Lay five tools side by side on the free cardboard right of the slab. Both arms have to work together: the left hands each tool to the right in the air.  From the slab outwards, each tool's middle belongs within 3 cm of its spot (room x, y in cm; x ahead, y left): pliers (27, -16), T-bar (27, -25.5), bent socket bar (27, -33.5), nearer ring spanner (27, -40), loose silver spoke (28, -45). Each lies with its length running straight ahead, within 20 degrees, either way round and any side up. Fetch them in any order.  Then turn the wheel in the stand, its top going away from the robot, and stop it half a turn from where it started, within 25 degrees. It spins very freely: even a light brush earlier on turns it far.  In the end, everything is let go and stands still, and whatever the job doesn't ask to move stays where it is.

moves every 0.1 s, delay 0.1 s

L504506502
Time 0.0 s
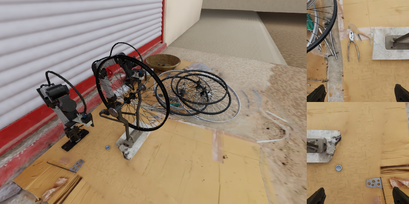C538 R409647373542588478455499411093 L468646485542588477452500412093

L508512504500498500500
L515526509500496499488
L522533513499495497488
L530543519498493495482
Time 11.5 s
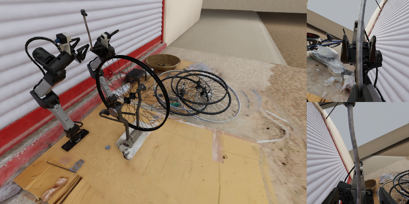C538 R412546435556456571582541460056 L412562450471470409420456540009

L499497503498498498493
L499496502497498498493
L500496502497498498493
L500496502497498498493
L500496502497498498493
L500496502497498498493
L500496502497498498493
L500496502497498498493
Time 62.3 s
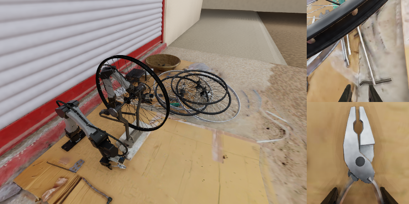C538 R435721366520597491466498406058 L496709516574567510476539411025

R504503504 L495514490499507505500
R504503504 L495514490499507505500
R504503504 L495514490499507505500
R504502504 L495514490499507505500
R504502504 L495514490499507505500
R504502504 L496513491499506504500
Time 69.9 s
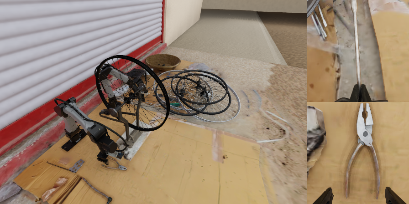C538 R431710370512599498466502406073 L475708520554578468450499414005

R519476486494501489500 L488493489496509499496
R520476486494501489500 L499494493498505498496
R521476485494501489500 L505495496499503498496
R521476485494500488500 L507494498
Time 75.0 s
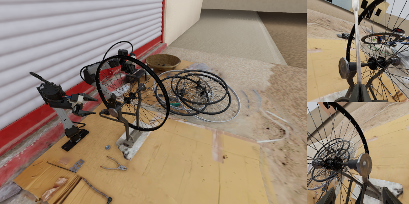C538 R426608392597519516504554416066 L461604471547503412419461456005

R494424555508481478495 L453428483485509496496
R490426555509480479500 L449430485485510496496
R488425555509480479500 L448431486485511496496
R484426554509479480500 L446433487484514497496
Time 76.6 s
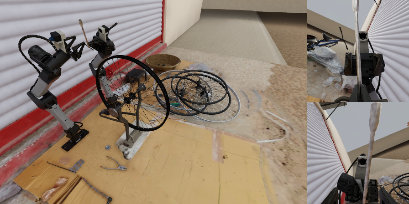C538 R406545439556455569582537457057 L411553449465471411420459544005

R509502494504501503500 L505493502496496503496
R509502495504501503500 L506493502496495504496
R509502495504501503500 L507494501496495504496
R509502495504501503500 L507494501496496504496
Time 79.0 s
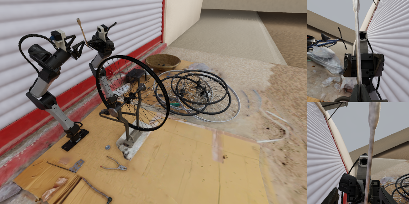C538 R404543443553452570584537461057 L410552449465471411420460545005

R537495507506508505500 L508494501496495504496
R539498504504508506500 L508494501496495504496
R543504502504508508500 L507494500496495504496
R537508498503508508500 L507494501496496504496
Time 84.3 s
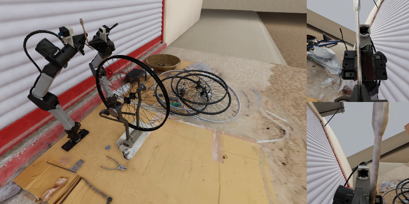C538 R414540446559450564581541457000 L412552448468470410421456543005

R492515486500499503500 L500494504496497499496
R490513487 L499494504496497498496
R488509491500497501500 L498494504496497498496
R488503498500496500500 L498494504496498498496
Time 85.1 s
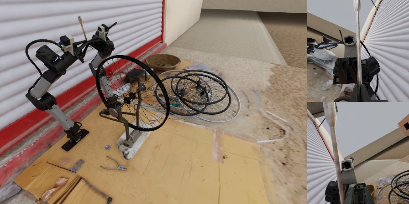C538 R415548439564454561576548456039 L410551450467468411419460544005

R481491506498497495515 L506499498499498503496
R481491505498497495508 L507499498499498503496
R481491505498497495500 L507500498499498503496
R481491505499497495500 L506500498500498503496
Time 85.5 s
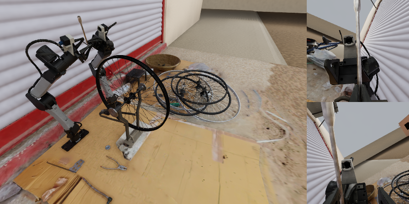C538 R415548439564454562576547456054 L410551450467468411419461544005

R481490505499497495500 L507500498500498504496
R481490505499497495500 L507500497500498504496
R481490505499497494500 L507500497500498504496
R481490505498497494500 L506500497500498504496
R481490505498497494500 L507500497500498504496
R481491505498497495500 L507500498500498504496
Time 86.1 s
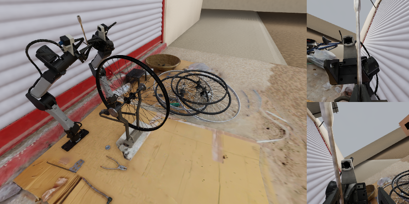C538 R415548439564454562576548456054 L410551450467468411419461544005

R481491505498497495500 L507500498500498504496
R481490506499497494500 L507500498500498504496
R482491505499497494500 L507500498500498504496
R482490505499498494500 L507500497500498504496
R482490504499498495500 L506500497500498504496
R481490505499498494500 L506500497500498504496
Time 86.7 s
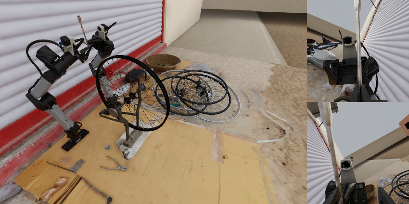C538 R415548439564454562576548457054 L410551450467468411419461544005

R481490504499498495500 L507500498500498503496
R481490504499498495500 L506499498499498503496
R481490504499498495500 L506499498499498503496
R481490505499498495500 L506499498499498503496
R481490505499498495500 L506499498499498503496
R500500500500500500500 L506499498499498503496
L506499498499498503496
L506499498499498503496
L506499498499498503496
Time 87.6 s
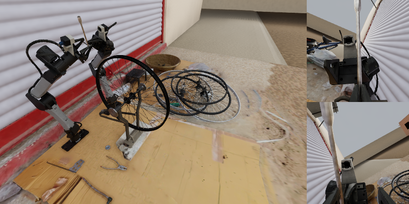C538 R415548439564455562576548457054 L410551450467468411419460544005

R497499500 L506499498499498503496
R497498501 L505500498
R497498501 L504501499
R496498501 L503502499
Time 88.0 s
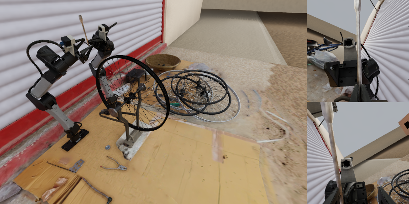C538 R416549439564455562576548457054 L411551450469467411419460543005

R496497501 L502502499
R496497500 L502501499
R496498501
R496497501
R492493501498499497500 L502501499
R484486501495496493500
R480483502493495492500
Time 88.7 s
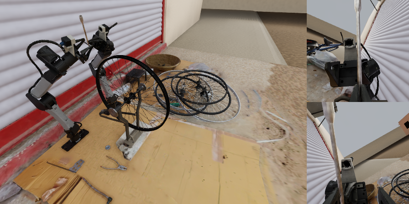C538 R416548439564455562576548456054 L412551449469467411419459543005

R479484504494495492500
R480489508495495494500
R483493508497496495500
R486494506498497496500
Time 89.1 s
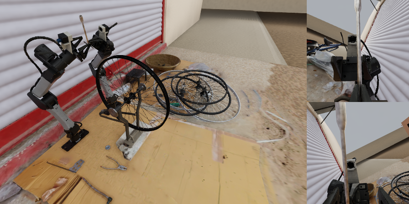C538 R414546439561455565579543456054 L412551449470467411419459543005

R487494505498497496500
R488494505498497497500
R488495505498497497500
R489495504498498497500
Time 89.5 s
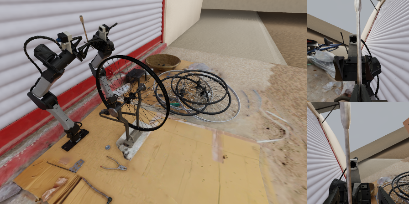C538 R413546439560455566579543457054 L412551449470467411419459543005

R490495504499498497500
R490495504499498497500
R489494503499498497500
R490495503499499497500
R490495503499499497500
R490495503498499497500
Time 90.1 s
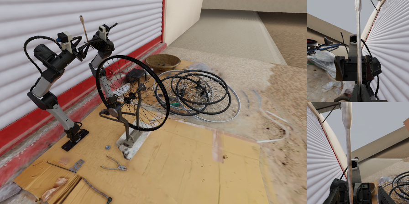C538 R413546439560455566580543457054 L412551449470467411419459543005

R490495503499499497500
R490495503499498497500
R490495503499499497500
R490495503498499497500
R491495503498499497500
R490495503499499497500
R493494506499499497500
R495492509499499498500
R499489512
R503488513
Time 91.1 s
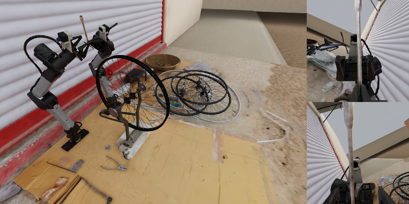C538 R413544441558455567581542458054 L412551449470467411419459543005

R507490513
R510491512
R510493510
R509493508
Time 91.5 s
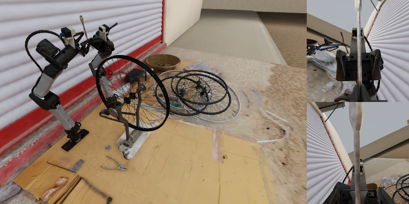C538 R416541446557454568581542459054 L412551449470467411419459543005

R504495504
R500496502
R495497500
R492495500
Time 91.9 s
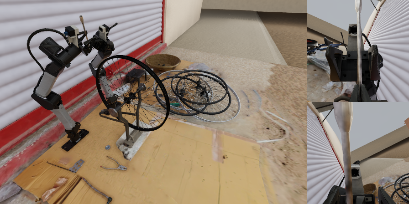C538 R419541447560456567579543457054 L412551449470467411419459543005

R491495501
R490494501
R490494501500499497500
R490494501500499497500
R490494501500499497500
R490494501500499497500
R490494501500499497500
R490494501500499497500
R490494501500499497500
R491494501500499497500
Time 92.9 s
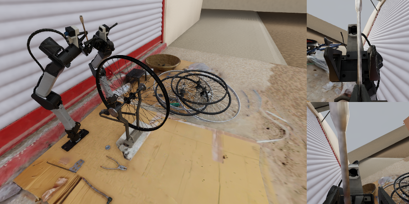C538 R419541447560456567579543457054 L412551449470467411419459543005

R492495501
R495497501
R498499501
hold
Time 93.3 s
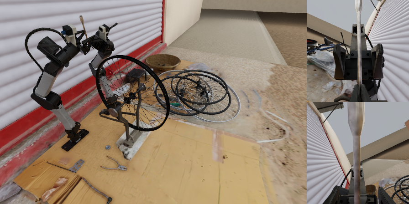C538 R417540447559454567580541457054 L412551449470467411419459543005

hold
hold
R500501501499500500460
R500501501499500500460
R500501501499500500464
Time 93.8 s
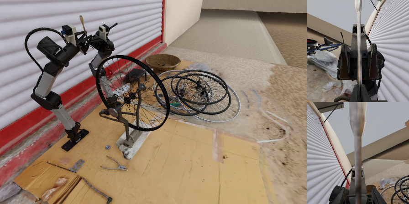C538 R416539447559454567581541457015 L412551449470467411419459543005

R501502501499500501485
R501502501
R501502501
R502502501
R502502501
R501502502
R501502501
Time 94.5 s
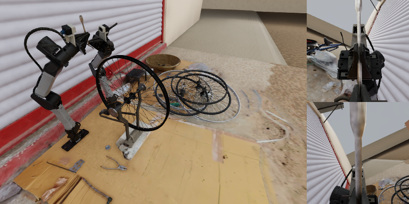C538 R416539447559454566580541457005 L412551449470467411420459543005

R502502501
R502502501
R502502501
R502502501
R502502501
R502502501
R502502501
R501502501
R501502501
R502502501
R502502501 L500500500501500500524
R502502501 L500500500501500500524
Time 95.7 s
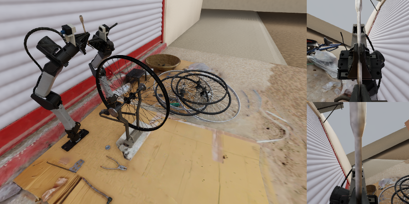C538 R416540447559454567581541457005 L412551449470467411420459543010

R502501501 L499500500501500500518
L498500501
L497499501
L497498502
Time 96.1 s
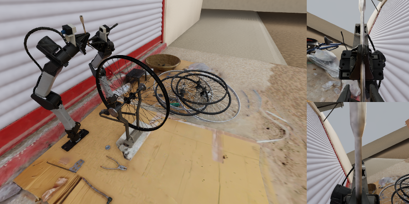C538 R416540447559455567581541457005 L412551449470467410420457542028

R502500499 L497498502
R502500499 L497498502
L497499504
L498500507
R498502493500503501496 L500501512
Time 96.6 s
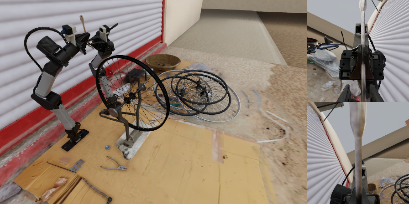C538 R416540447559455568581541457005 L413551449471467410420457542028

R494505487499505503496 L500503515
R488513477497511507496 L506512517502498499500
R481520471496514510496 L511520518504494500500
R478532468494518513496 L523532517507487503500
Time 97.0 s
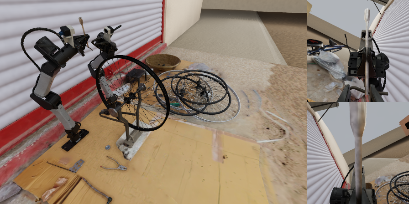C538 R415542441567460562574544449005 L421555453479466408419453535028

R481543467493520516496 L531538514510482506500
R493556466493521520496 L539547514511479509500
R505565464493521524496 L547554514512477511500
R516574461494520526496 L554563517513477513500
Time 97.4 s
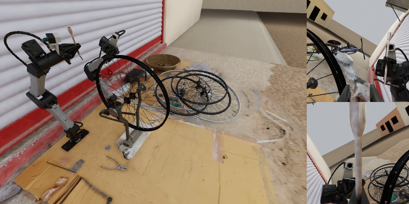C538 R406554430585474545552548430005 L433567459505473404418444512028

R520578459494519526496 L557566520513477514500
R524584456495517527496 L555569524513477514500
R522581456494516526496 L551571527512477514500
R518577457493513524496 L546571532512477514500
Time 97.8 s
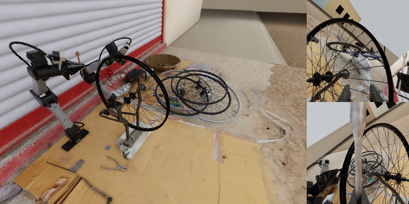C538 R414578415597501526521556420005 L452587467535487407430430484028

R516575458492512523496 L542569535512477512500
R516575456492511522496 L538568539513478512500
R517576455492509522496 L535569541514478512500
R516575453492508522496 L531569545514479512500
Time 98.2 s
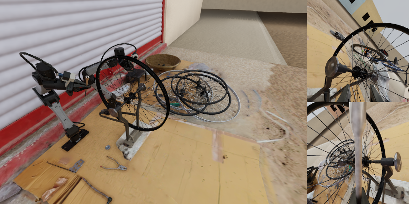C538 R419601402596526513497554416005 L466608479559504420450423459028

R514574454492507522496 L529570547515480513500
R513574455492505523496 L525570550516481514500
R509573457492504522496 L521569551516483515500
R507572458491502522496 L515567554517484515500
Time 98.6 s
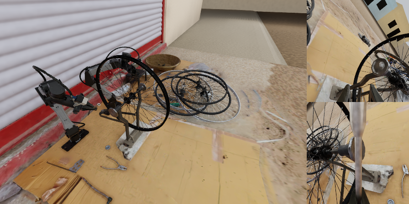C538 R425626387586551506478547414005 L476630496575526439477424439028

R506574458492501523496 L511566555517485515500
R504575459492500523496 L506564557517486516500
R502576460493500523496 L502563558518488517500
R499576461492499523496 L498561560518489518500
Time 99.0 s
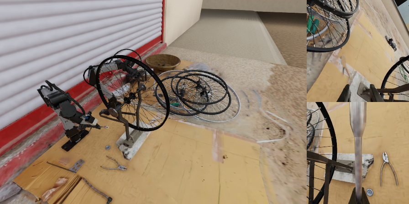C538 R427651375569572503467536413005 L479650516577549460505432426028

R499575460492498522496 L495560561517490518500
R498574459491498522496 L490558562517491519500
R496575458491498522496 L487556563516492520500
R494575459491497521496 L483554564516493520500
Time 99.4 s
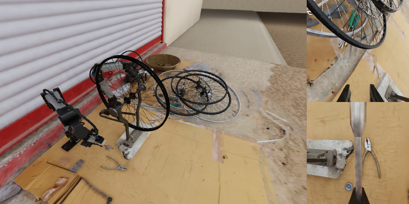C538 R427676365548588501461522410005 L478670536568570480529448419028

R491575459492497521496 L480552565516494520500
R489572461492498520496 L477548566516495520500
R488569464493498519496 L476546567515496519500
R489558472494499514496 L476542569515496519500
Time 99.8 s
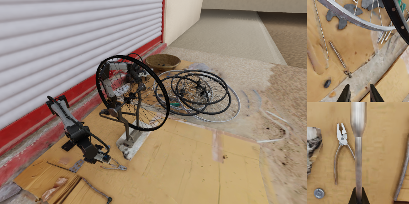C538 R424700354527596497461508408005 L469689556549587495548468418028

R491549479495499509496 L477537572516497517500
R492540487496500505496 L479530568516498515500
R495536491497500503496 L480526563515498513500
R496532494 L486518550512499510500
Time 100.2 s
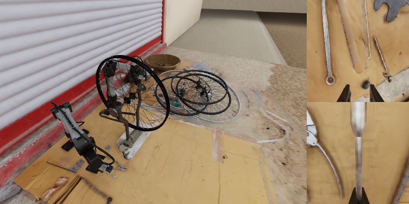C538 R422713350519598494462501407005 L460702576529595507557489419028

R497530495 L491512539510500507500
R497521497 L498503526508501502500
R497513498 L502498516505501499500
R496507499 L504496510503502498500
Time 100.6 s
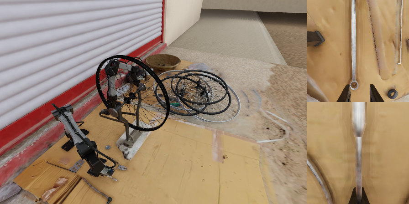C538 R423720349518598492463499407005 L457706584522596515559499419028

R495506500 L505496507502502497500
R494506502 L506496507501501497500
R494506502503501501496 L506496506501501497500
R493507503503501501496 L506496506501501497500
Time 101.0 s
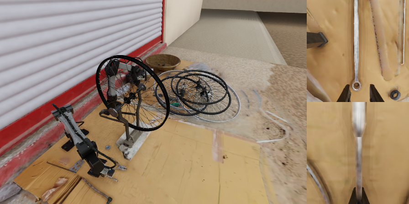C538 R423719348519598491463499407005 L457706584521596516558500419028

R493506503503501501496 L506497506501501497500
R493506503503501501496 L506497505501501497500
R494506503503501501496 L506497505500501496500
R494507503503502501496 L506497505500501496500
R494507503503502501496 L506497505500501496500
R494506503503502501496 L506497505500501496500
R494507503503502501496 L507497504500501496500
R491510505503502501496 L508503507500501496500
R488513507503502501496 L510510508500502497500
R488512507503502501496 L512520510500502497500
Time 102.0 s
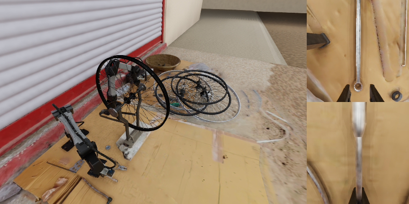C538 R422721348519598491463499407005 L457707585521596516558501419028

R490508504503501501496 L513527512500502497500
R490508504503501502496 L514531512500502496500
R490508504503501502496 L513533510500502496500
R490508504503502502516 L512531507500502497500
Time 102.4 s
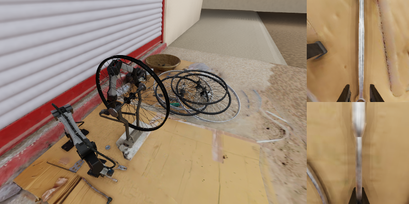C538 R422721348520598491463499407005 L459716589521596516558501418028

R490508505503502502516 L511527505500502497500
R494505503503502502513 L510520503500502496500
R497502504504501502500 L508516501500501497500
R497502504504501502500 L507511499499502497500
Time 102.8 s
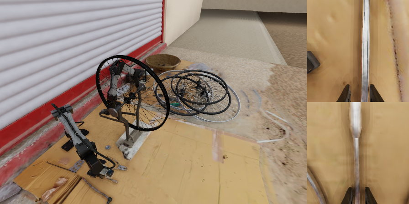C538 R422721348520597490463498407019 L461723591522596517558502418028

R496502503504502502500 L506508497498502497500
R495504504504502502500 L503504494498501498500
R494505505504502503500 L501500491498502498500
R494505505504502503500 L501501491498501498472
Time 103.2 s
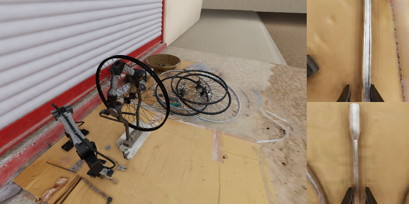C538 R423720347520597490463498407019 L461724591522596518558502418028

R494505505504502502500 L502499492498501498472
R494505504504502502500 L503497495499501498490
R495505504504502502500 L503498495499501498490
R495505504504502502500 L503498495499501498490
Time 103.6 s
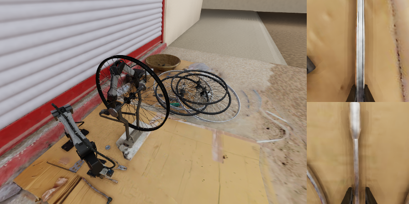C538 R422720347520598490463498407019 L461724591522596517558501418011

R495499504504502502500 L503492494499501498490
R495494504504502502500 L503487494499501498490
R495482504504502502500 L503473493499501497490
R494473504503502502500 L503459493500501497490
R494465505503502502500 L505446495501501496490
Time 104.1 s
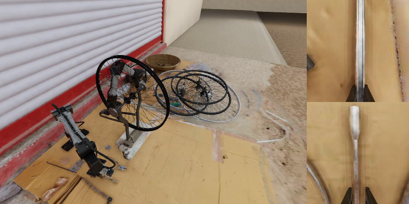C538 R423717347519598491463499407019 L459722589520597515558500418011

R493459506503502501500 L509437499503501495490
R492462506503502501500 L508444499503501495490
R492469507503502501500 L506454496502501495490
R490482508504502502500 L504471493500501497490
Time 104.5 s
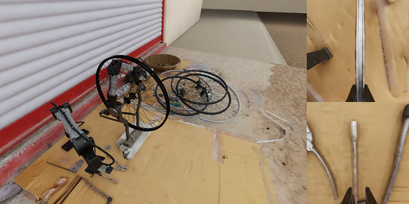C538 R424706346520598490463498407019 L461708590523595519558502418011

R490490509504502502500 L504481494499501497490
R492493507503502501500 L504491495499501497490
R494492505 L503498496499501498490
R494492504 L504498497
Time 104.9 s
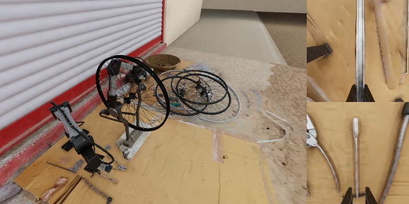C538 R423706347518598492463499407019 L460707589522596516557501418011

R495492504 L505498497
R495492504 L505498497
R495492504 L504498497
R495492504 L504498497
R495492504 L504498497
R496493504 L504498498
R497496503 L505497498
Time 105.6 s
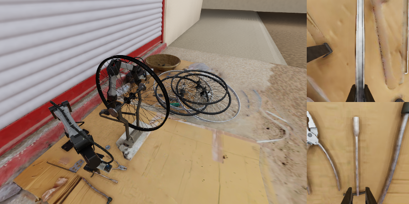C538 R422704348518598492463499407019 L460707589522596516557501418011

R499499502 L505497498
R500501502 L505497498
R500501502 L505497498
L505497498
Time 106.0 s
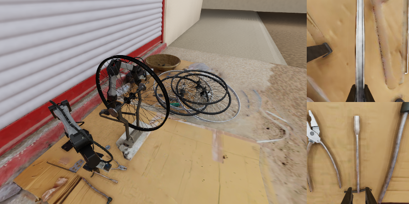C538 R422703348518598492462500407019 L460707589522596516557501418011

L505497498
L503490493498500496490
L501484489497500494490
L499470478495500492490
L498457467494500490490
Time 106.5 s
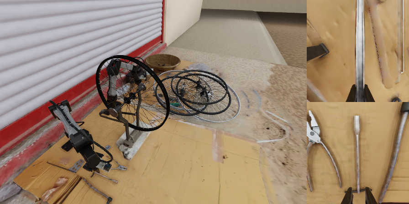C538 R422703348518598493462500408019 L461705586525596514556497417011

L502445452491502487490
L504441441488503486490
R502495503501500498500 L507443432486505485490
R505489505502501495500 L511445427484507485490
